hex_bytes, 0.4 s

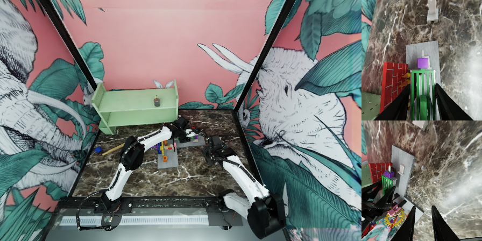R 168 774 363, -17 89 43, 45 46 -77, 28. L 76 809 507, 50 82 28, 11 26 -96, 47. Camera 891, 2 77 63, 100 -2 0

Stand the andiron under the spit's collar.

A4581B79C70C7C18D0B15800800800800800800FFF
